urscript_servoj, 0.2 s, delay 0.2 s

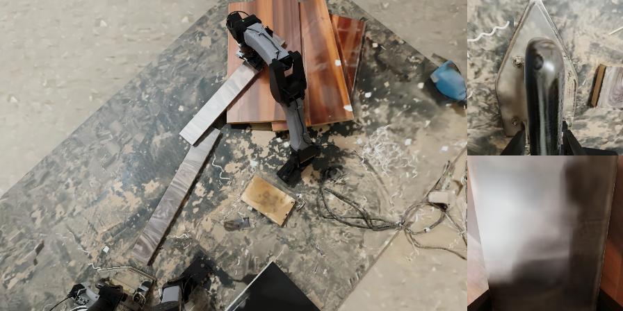R joints -17 133 115 -73 18 70, 409 -493 60, -13 -27 -95, -99 -3 14, 79. L joints 52 80 56 -67 9 33, 149 474 98, 9 -10 -99, 33 -93 13, 37. Camera 61 -2 1062, 14 -14 -98, -72 -69 0
servoj([-0.3009, 2.3240, 2.0038, -1.2799, 0.3183, 1.2240]) # right
rq_move(37) # right
servoj([0.9058, 1.3989, 0.9781, -1.1638, 0.1505, 0.5674]) # left
rq_move(152) # left

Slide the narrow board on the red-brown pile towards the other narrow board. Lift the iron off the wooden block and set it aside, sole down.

servoj([-0.3018, 2.3305, 2.0039, -1.2829, 0.3123, 1.2215]) # right
rq_move(55) # right
servoj([0.9072, 1.3777, 1.0120, -1.2004, 0.1477, 0.5802]) # left
rq_move(0) # left
